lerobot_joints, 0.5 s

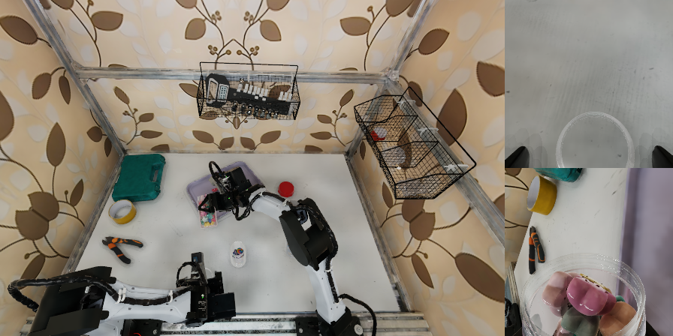R joints 35 126 90 -12 -41 26, 381 99 87, 3 83 -55, 45 -51 -73, 65. L joints -82 93 43 -43 -41 -93, 145 97 34, 65 13 -75, 18 -98 -1, 89. Camera -61 -50 850, 64 -3 -77, -1 -100 2
{"right_j1.pos": 34.6, "right_j2.pos": 126.0, "right_j3.pos": 90.1, "right_j4.pos": -11.8, "right_j5.pos": -41.0, "right_j6.pos": 25.9, "right_grip.pos": 66, "left_j1.pos": -81.7, "left_j2.pos": 93.4, "left_j3.pos": 43.2, "left_j4.pos": -43.2, "left_j5.pos": -41.4, "left_j6.pos": -93.1, "left_grip.pos": 91}

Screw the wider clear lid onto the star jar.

{"right_j1.pos": 34.1, "right_j2.pos": 123.9, "right_j3.pos": 81.7, "right_j4.pos": 13.5, "right_j5.pos": -57.7, "right_j6.pos": -7.8, "right_grip.pos": 49, "left_j1.pos": -81.1, "left_j2.pos": 87.3, "left_j3.pos": 34.4, "left_j4.pos": -27.5, "left_j5.pos": -40.6, "left_j6.pos": -74.2, "left_grip.pos": 92}
